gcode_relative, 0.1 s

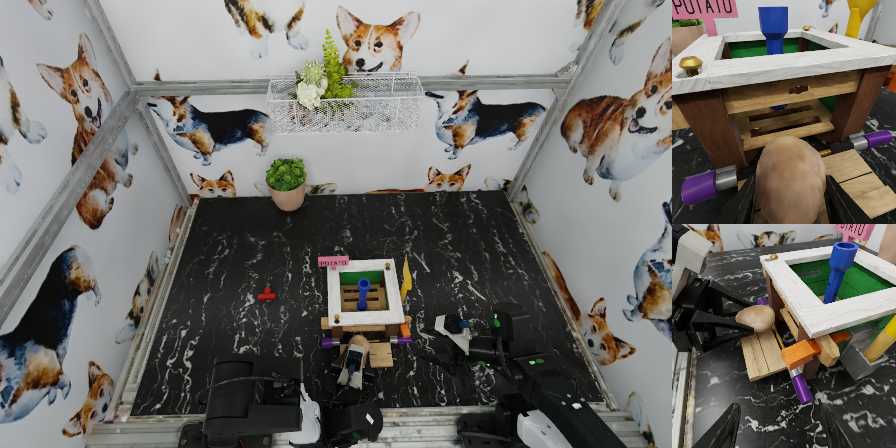R 163 -147 111, 31 86 -41, 94 -35 -1, 61. L 162 14 63, 94 -27 -21, -28 -96 -1, 48. Camera -130 61 891, 64 -1 -76, -3 -100 -1

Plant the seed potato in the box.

T1 G91 G1 X0.0 Y0.0 Z0.0 A0.0 B0.0 C0.0 S61.2
T2 G91 G1 X6.0 Y-2.0 Z0.0 A-0.2 B0.0 C-0.1 S3.9
